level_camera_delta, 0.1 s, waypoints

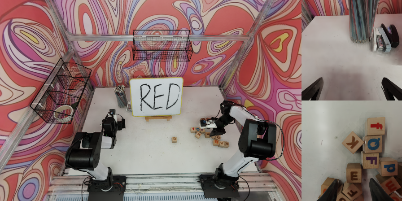R 383 818 414, -29 96 -3, 0 4 100, 52. L -243 819 509, -8 46 88, 100 5 7, 94. Camera 882, 0 77 64, 100 0 0

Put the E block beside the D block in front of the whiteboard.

R504506503502501496501 L500500500
